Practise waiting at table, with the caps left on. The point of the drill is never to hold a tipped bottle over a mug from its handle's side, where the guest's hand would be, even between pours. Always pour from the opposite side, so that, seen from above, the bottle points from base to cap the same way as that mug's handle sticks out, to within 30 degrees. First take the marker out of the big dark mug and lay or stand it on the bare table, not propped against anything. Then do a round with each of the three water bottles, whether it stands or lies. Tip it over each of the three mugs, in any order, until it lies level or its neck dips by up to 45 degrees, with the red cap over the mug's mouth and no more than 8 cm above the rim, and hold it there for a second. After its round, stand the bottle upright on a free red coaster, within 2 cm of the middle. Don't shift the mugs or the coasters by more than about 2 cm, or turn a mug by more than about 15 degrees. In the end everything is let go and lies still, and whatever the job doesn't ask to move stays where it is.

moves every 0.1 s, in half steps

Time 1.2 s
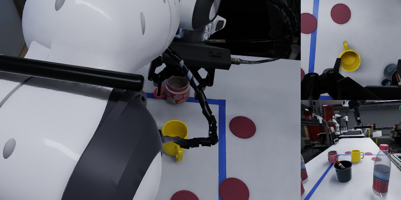C553 R516658369490596474401491506088e475555282

R490510510502502500460
R480520522504502498460
R460540544508504496460
R441556563512508494467
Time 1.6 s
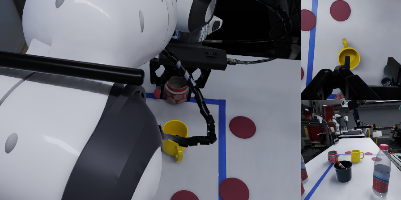C553 R515660371491596475400492505063e475555283

R417576581516512494477
R401588591520514492487
R389594593526516492500
R383596591528516490500
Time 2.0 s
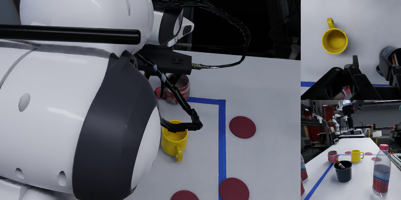C553 R502671383495599484400496508040e474555288

R379594585532518490500
R379592579532518490500
R387584571532518492500
R395576563530516494500
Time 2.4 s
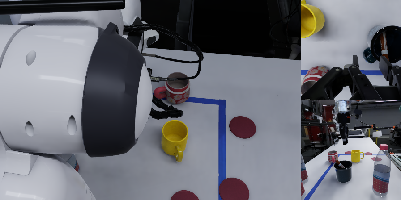C553 R482687397501600503401500515040e472556296

R412564553526514496500
R428554545522512496500
R448542536518510496500
R460532530516508496500
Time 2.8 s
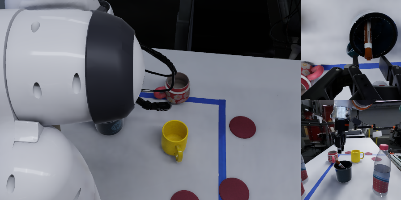C553 R471695403502599513402500519040e470557303

R476518520510506496500
R488510512506504498500
R494502508
R498498506
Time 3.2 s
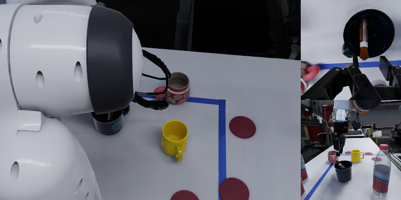C553 R468697405503599515402500520040e470558306

R498498506
R498498506
R498498504
hold
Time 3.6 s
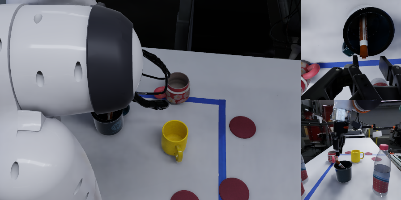C553 R468697405504599516402500521040e470558306

hold
hold
hold
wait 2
R502518502
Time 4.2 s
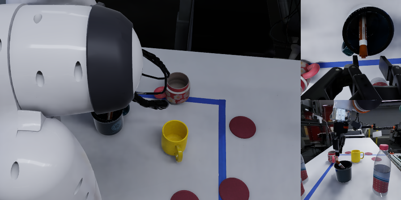C553 R468697405504599517402500521040e470558306

R502534504
R504554506
R506568508
R508566510
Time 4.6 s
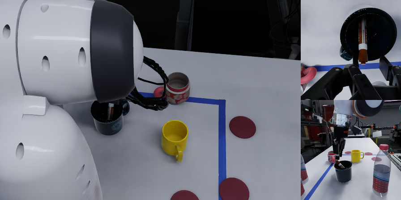C553 R467703406503598517402500521040e470560311

R510560512
R512544514
R514528516
R514514516
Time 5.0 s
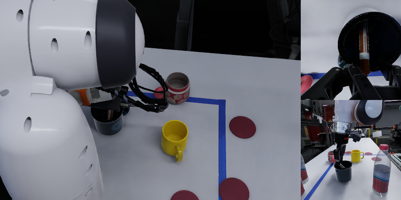C553 R467710406503599516402500521040e470562318

R512504516
R512500514
R512498512
R510500508
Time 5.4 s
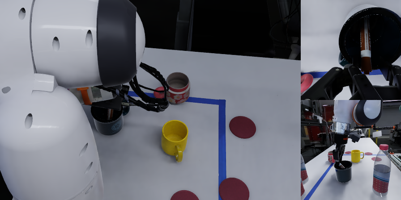C553 R468710407503598517402500521040e470563319

R506502504
hold
hold
hold
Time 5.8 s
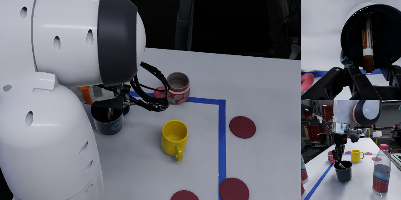C553 R469710408504598517402500521040e470563319

hold
hold
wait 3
R502498498500500500460
R502498498500500500460
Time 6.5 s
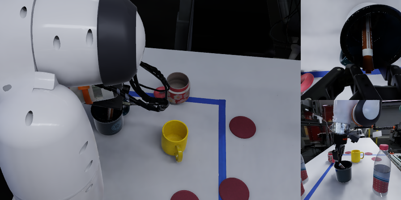C553 R469711408504598517402500521031e470563319

R500498498500500500464
R500498498500500500474
R500498498500500500482
R500498498500500500482
R500498498500500500482
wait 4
R500476500
R502452504
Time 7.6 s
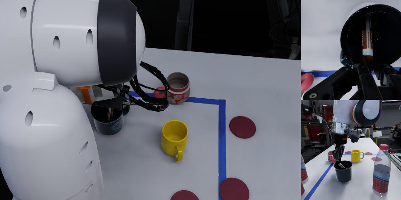C553 R469710408504599517402500521018e470563318

R502414508
R502382512
R500360514
R496348512
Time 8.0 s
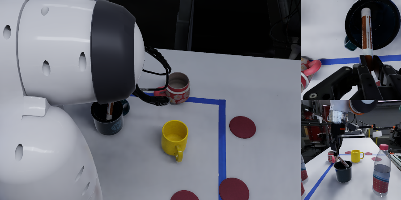C553 R471695410506598516403502523018e470559308

R502372488496510512490
R508400464492522522490
R517458436486536534490
R529504418482546540490
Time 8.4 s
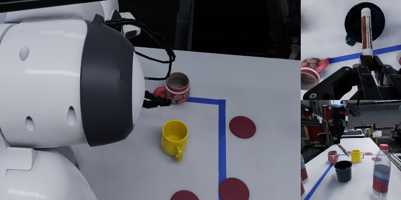C553 R472681405498599511407494537018e470556296

R537546406480554544490
R537568398478558546490
R535578396478560544490
R531580398478560544490
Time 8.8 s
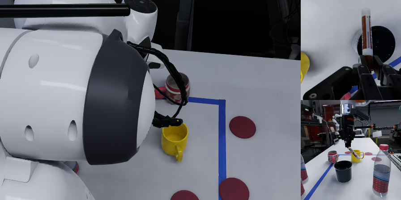C553 R478690390478597503426481565018e473556294

R531582400478562542490
R531584402476564540490
R533586400474564538490
R533586400474566536490
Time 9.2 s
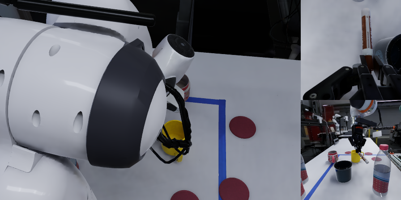C553 R482701373459591500456480588018e476556297

R533584398472566534490
R533584396472566530490
R531580400472562526490
R527578406474560522490
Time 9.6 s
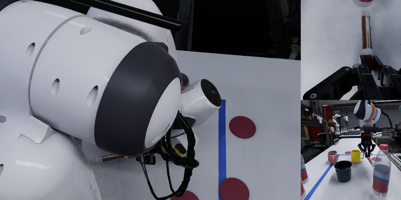C553 R486712357446584502489490599018e480558303

R521578418478550518490
R515580428482542512490
R512572454488528508490
R510562474494516504490
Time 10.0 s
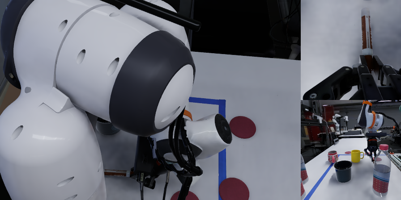C553 R487721347440580505509500600018e485561311

R510552490498508500490
R512546502
R514542506
R512540506
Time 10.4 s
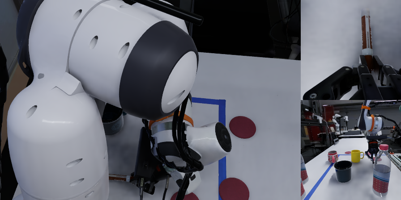C553 R487725346439579506511502599018e486564317

R512538506
R512536504
R512532504
R512530504
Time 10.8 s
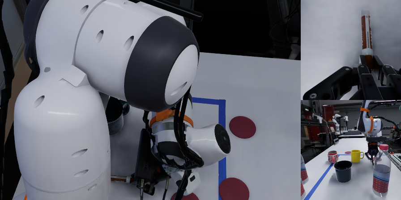C553 R487728346439579505511502599018e487566320

R512526504
R512524502
R512522502
R512520502
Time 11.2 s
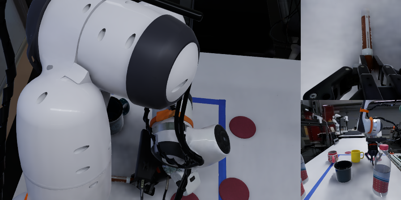C553 R487729346439579505511502599018e487566322

R512520502
R512520502
R512518500
R510514500
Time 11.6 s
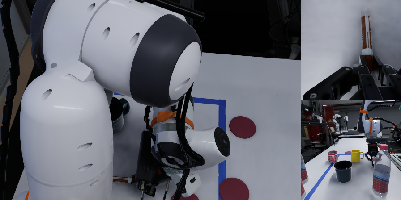C553 R488730346440580507512501599018e488567323

R506508500
hold
hold
hold
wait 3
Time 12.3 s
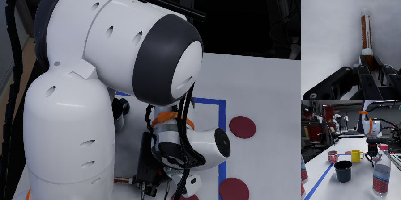C553 R489731346441580507512500599018e489568324

R500496500500500500522
R500496500500500500522
R504478500500500500522
R506460500500500500513
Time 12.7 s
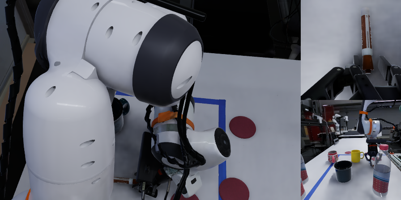C553 R489731346441580507512500599039e488567323

R514428498
R518398494
R480384502498498514540
R434378513500494528540
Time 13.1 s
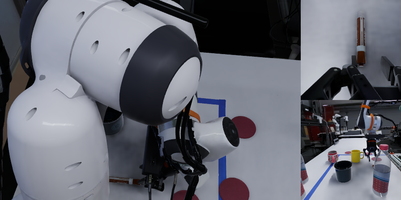C553 R492722348440580506510500599049e487563314

R380388521498486542540
R346402521496480550534
R340420517494478550524
R346434517492478548514
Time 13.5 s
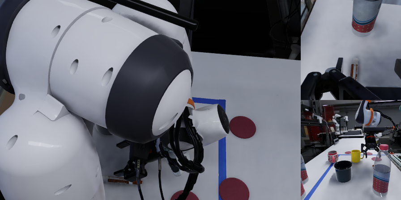C553 R472708353423564502501498600086e483560308

R368446519492482542505
R388456519492486536500
R416468515494488530500
R434476511494490524500
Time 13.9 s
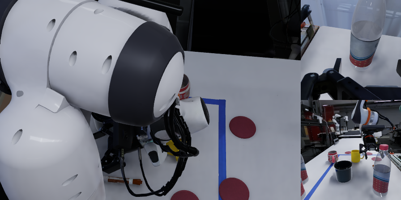C553 R456702356414551495494499600088e481561312

R460484504494494518500
R478490502496496512500
R488492498496498510500
R490492498496498508500
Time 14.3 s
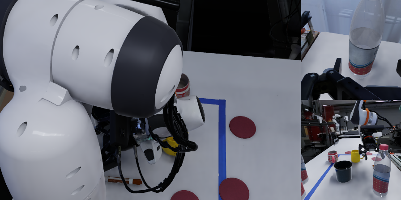C553 R453702356413549494493499600088e481562314

R492492498498498508500
R492492498498498508500
R494494498498498506500
R498498498
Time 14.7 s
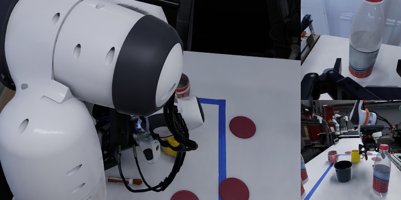C553 R452701356411546493492500600088e481562315

R500498498
hold
hold
hold
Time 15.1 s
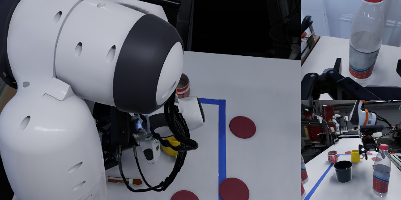C553 R452701356411545493492500600088e481562315

hold
hold
R478510498
R456522496
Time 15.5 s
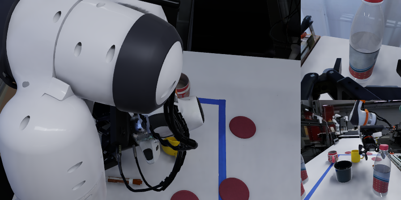C553 R451701356411545493492500600088e481563316

R428538493
R410552487
R414556483
R424554483
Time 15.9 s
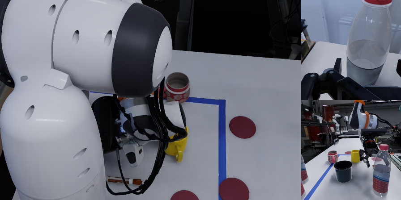C553 R439705356410543492491500600088e478564320

R448544486
R466534490500502494500
R484524492500502494500
R496516494500502494500
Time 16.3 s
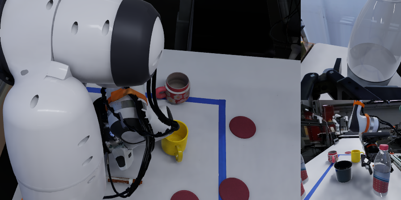C553 R433709355410543492491500600088e476566324

R500512494500502494500
R500512496500502494500
R500512496500502494500
R500512496500502494500
R500508494
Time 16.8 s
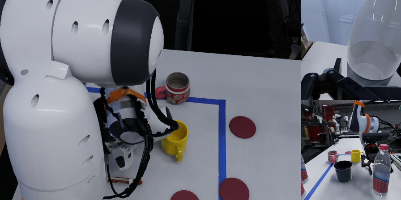C553 R433710355411545492491500600088e476566324

R500504494
hold
hold
R502496502
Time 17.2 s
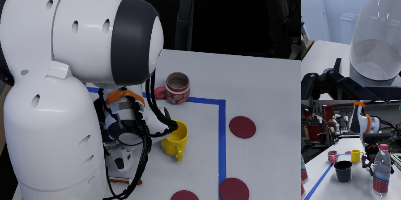C553 R433711354411546492491501600088e476566324

R502496502
R500496502
R498496500
R498496500
R498496500
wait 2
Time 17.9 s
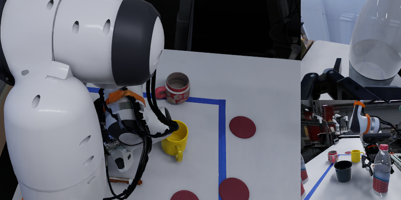C553 R433710355411546492492501600088e476566324

hold
hold
hold
hold
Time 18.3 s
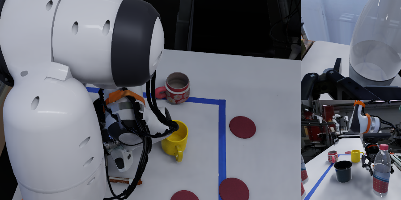C553 R433710354411546492492500600088e476566324

hold
hold
R500500500500500500460
R500500500500500500460
R500500500500500500460
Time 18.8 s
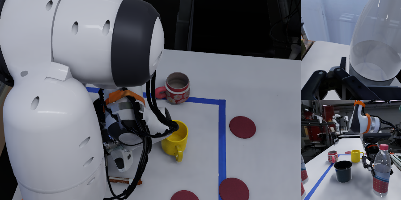C553 R433710355411546492492500600070e476566324

R500500500500500500460
R500500500500500500460
R500500500500500500460
R500500500500500500460
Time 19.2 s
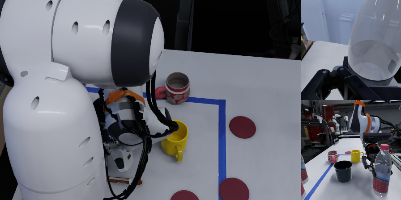C553 R433710355411546492492500600067e476565323

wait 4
R500488500
R500476500
R500454500
R500432500
R530416510502500496490
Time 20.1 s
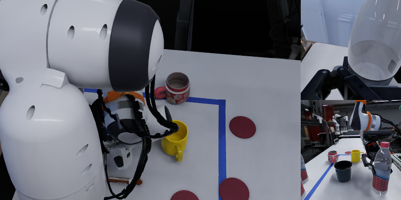C553 R433706355411546494492499600067e476563319

R558406519506500494490
R606410533516504488490
R640418541524510484490
R664432545530512480490
